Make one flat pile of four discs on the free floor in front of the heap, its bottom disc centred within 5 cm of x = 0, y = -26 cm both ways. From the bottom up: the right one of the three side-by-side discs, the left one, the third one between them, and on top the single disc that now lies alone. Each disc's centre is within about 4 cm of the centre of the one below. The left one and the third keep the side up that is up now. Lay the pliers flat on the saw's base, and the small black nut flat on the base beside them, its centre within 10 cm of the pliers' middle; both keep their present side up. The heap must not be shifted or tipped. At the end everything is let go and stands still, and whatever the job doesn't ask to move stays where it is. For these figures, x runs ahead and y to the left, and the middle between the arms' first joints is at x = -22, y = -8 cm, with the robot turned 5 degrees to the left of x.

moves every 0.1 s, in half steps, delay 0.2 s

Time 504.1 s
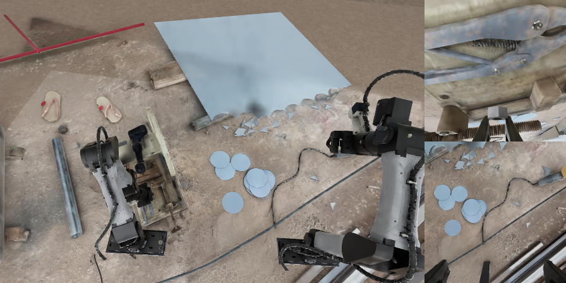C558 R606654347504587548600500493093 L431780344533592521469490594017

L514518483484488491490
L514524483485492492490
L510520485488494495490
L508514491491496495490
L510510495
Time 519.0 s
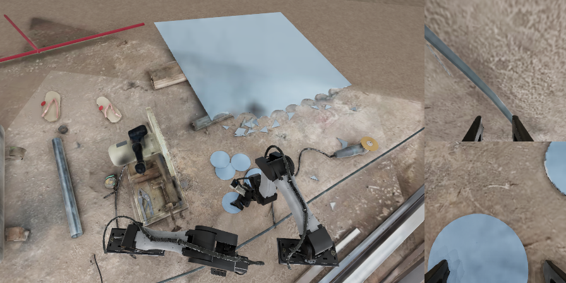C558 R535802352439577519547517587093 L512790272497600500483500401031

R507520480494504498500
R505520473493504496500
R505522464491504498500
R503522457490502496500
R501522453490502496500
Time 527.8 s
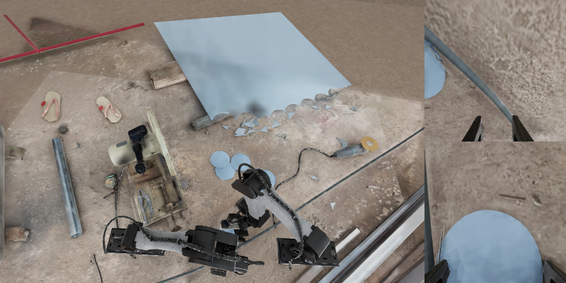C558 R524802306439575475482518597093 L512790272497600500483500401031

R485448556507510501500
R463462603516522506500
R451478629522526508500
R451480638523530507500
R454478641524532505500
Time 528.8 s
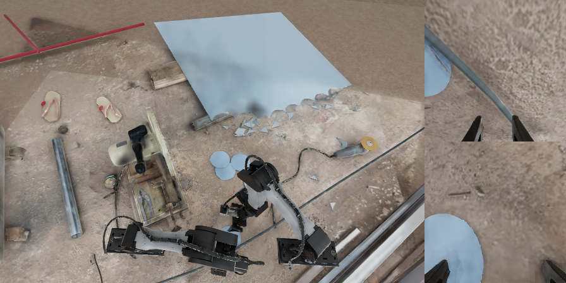C558 R526802321444582484509524597093 L512790272497600500483500401031

R465468658526538504500
R469466651526536504500
R473468652524538503500
R476468652523540504500
R478466643522538506500
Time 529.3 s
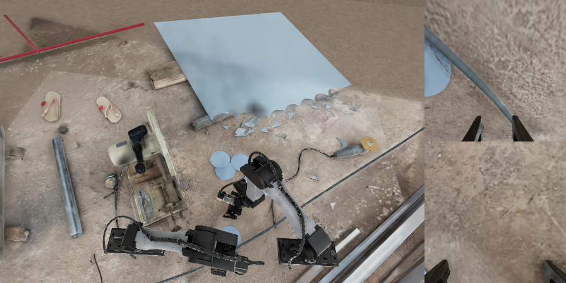C558 R523802338446584500529519594093 L512790272497600500483500401031

R481466643522538506500
R487470640522540506500
R487472630522536506500
R490472632520538507500
R495474634520540507500
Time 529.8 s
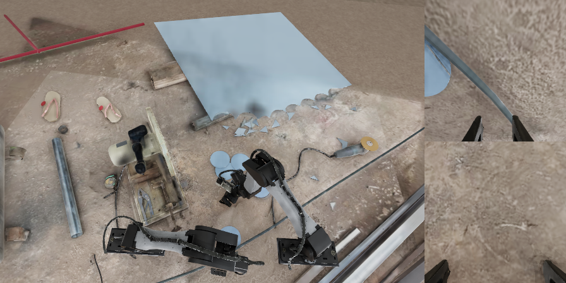C558 R521802357449585515550515585093 L512790272497600500483500401031

R493472627520536507500
R495466634522538508500
R498466636521542510500
R500468625519538509500
R504468629522540508500
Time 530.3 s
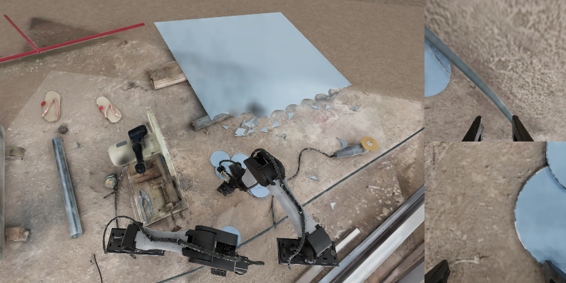C558 R520803372454584527567513573093 L512790272497600500483500401031

R507466628522542508500
R505466619522536508500
R510462623522540511500
R513460625522542511500
R511458618523536510500
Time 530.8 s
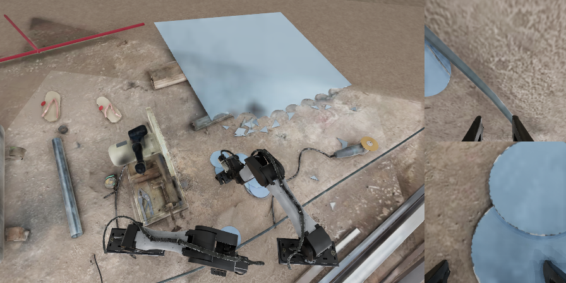C558 R520802387459582540581513557093 L512790272497600500483500401031

R513456613523534510500
R514456603523532510500
R511452603525530511500
R511452597525526511500
R511452584523520507500
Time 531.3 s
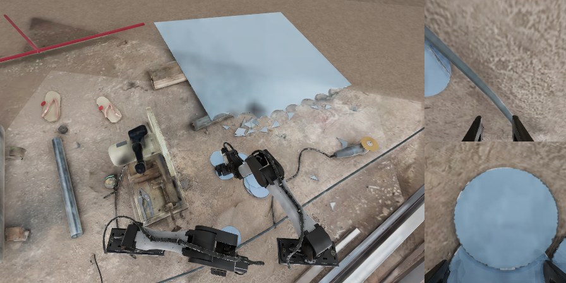C558 R521802399466580549590514541093 L512790272497600500483500401031

R512452580523518507500
R511450579524518505500
R512450580526518507500
R512448580526516507500
R512446580526516507500
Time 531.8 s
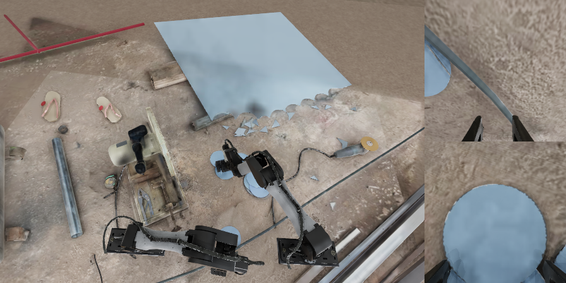C558 R521802404469578554593515533093 L512790272497600500483500401031

R511444581526516507500
R511446576524514505500
R509446572524512505500
R509446566524510505500
R507448565524508505500
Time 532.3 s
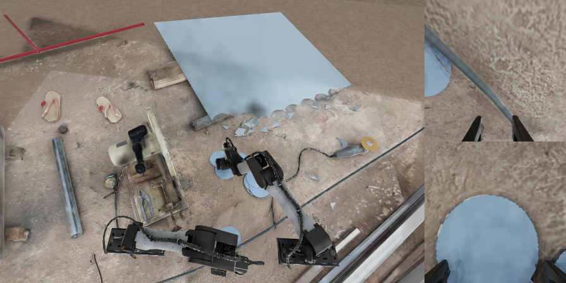C558 R522802407471577556595515528093 L512790272497600500483500401031

R507448562524506505500
R507448562524506505500
R505448558523506504500
R496454547520502504500
R485462532514500505500
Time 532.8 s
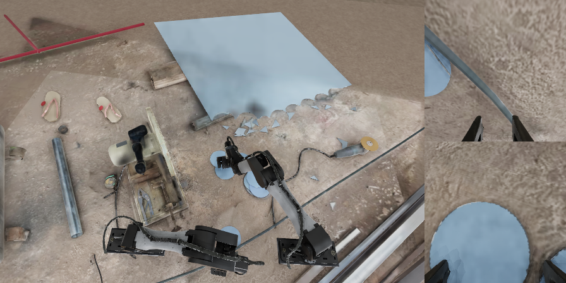C558 R524801411473576559596515525093 L512790272497600500483500401031

R483472520510496504500
R486482509506496502500
R490488505
R493490502
R496492502
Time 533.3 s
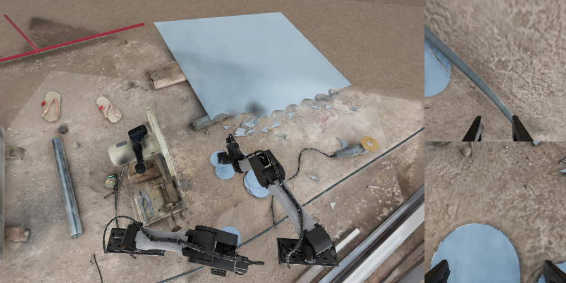C558 R524797416473571565596515524093 L512790272497600500483500401031

R494492500
R494494500
R496494502
R496494502
R497494500
R499494502
R499494502
R499494502
R499494502
R499494502
hold
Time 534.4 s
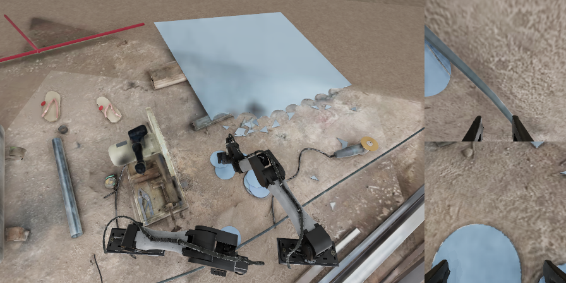C558 R524797416472571565596515525093 L512790272497600500483500401031

hold
R501506496
R502508494
R501506496
R501506490501510498500
R499504486506520500500
R498502485507528501500
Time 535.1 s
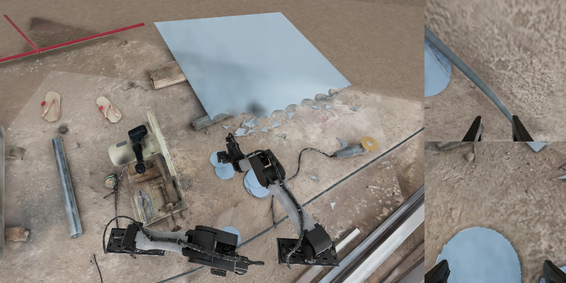C558 R524795416472570565596515525093 L512790272497600500483500401031

R492494491513534503500
R496484499517538505500
R503484503517542505500
R508490499517544505500
R513492498517544505500
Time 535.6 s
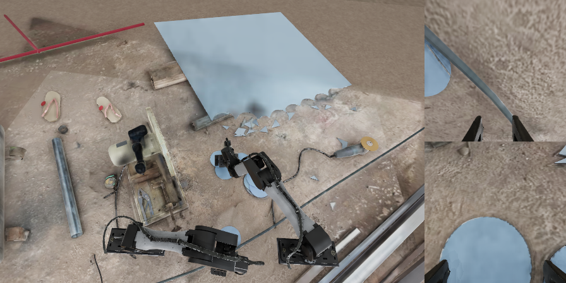C558 R522797411482569570598513513093 L512790272497600500483500401031

R514510499513534503500
R516532500509524502500
R519546503506516502500
R524562497503512500500
R527572484498510496500
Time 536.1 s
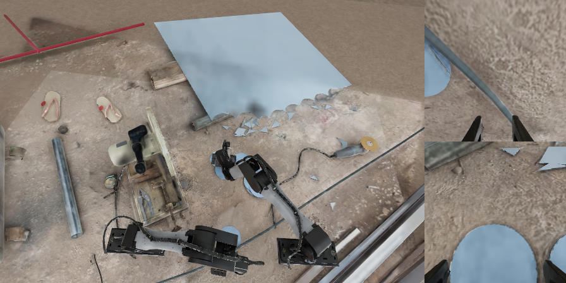C558 R520794412492563578599514499093 L512790272497600500483500401031

R529570482497508497500
R524558484497508497500
R522550487497508497500
R524554481495508496500
R528564471491506495500
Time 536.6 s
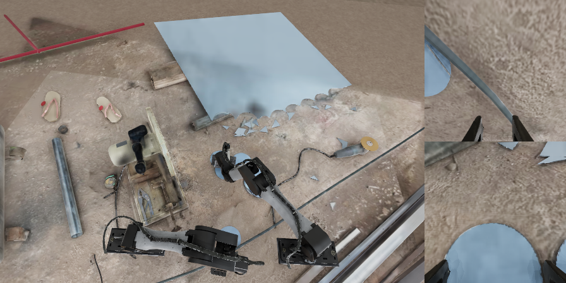C558 R520799413493562578599515497093 L512790272497600500483500401031

R526574459486504495500
R521580452483502495500
R507570456486502498500
R493560462487500499500
R481552467492498501500
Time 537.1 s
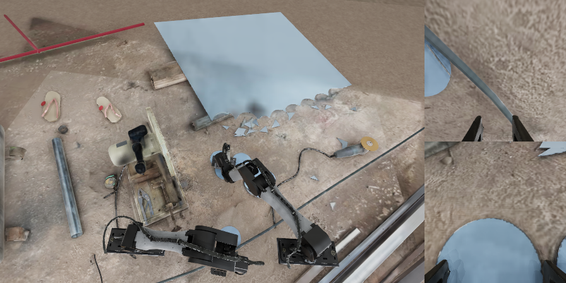C558 R521802411494564577599514496093 L512790272497600500483500401031

R475552468489498501500
R477552469490500499500
R479552469490500499500
R492554469491502498500
R499554470491502498500
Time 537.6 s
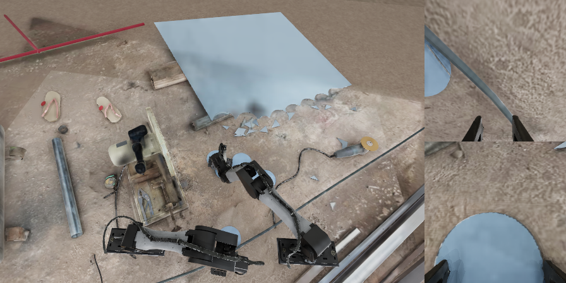C558 R514802411491564576599516498093 L512790272497600500483500401031

R504554471493502496500
R501554472493502496500
R502554470493502496500
R499554470493502496500
R499554470491502498500
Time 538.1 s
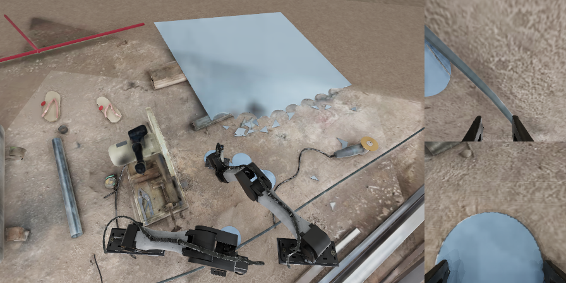C558 R511802411491564576599516498093 L512790272497600500483500401031

R501552472491502498500
R505554470491502498500
R511554470493502496500
R514552469493502496500
R514554469493502496500
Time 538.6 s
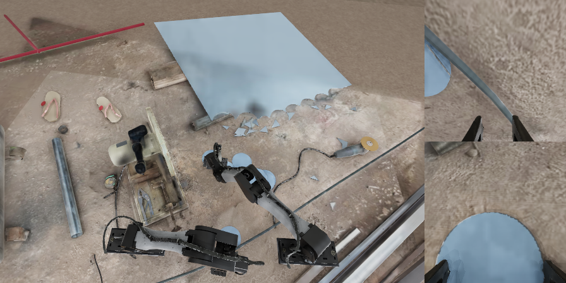C558 R508802411490564576599517498093 L512790272497600500483500401031

R515554471493502496500
R514554469493502496500
R516552469490502496500
R516552469490500496500
R516550469487500497500
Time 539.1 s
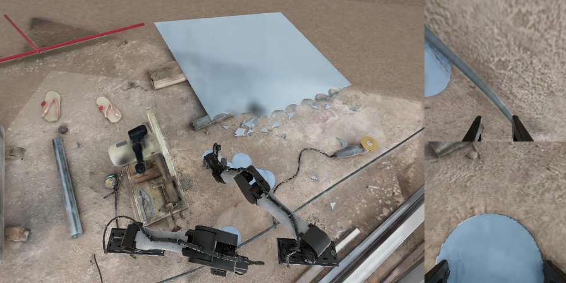C558 R508802412492563578599516497093 L512790272497600500483500401031

R516550469487500497500
R516550469486498498500
R513542476490490496500
R512536484493484496500
R508528491498476496500
R504522498500470497500
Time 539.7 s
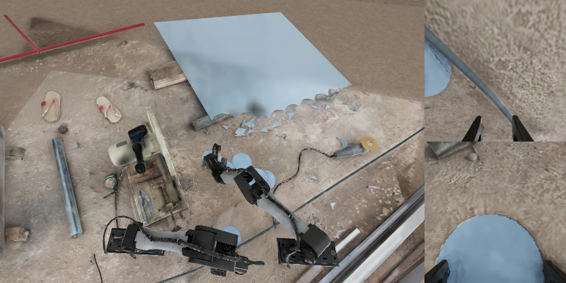C558 R508802412492562578599516498093 L512790272497600500483500401031

R504522495500460497500
R507524495498452499500
R512528492497448497500
R513534488493444496500
R515536486490444496500
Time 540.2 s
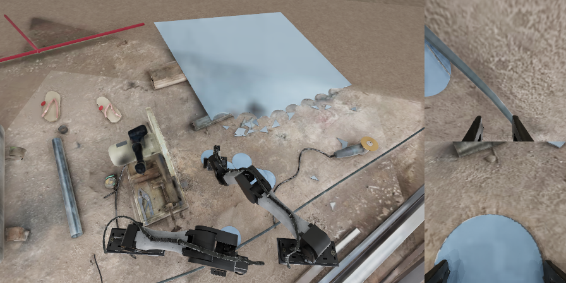C558 R506802412478557579598515517093 L512790272497600500483500401031

R514538483490444496500
R517544480488446495500
R518548476488448495500
R518548476490450496500
R518550476490450496500
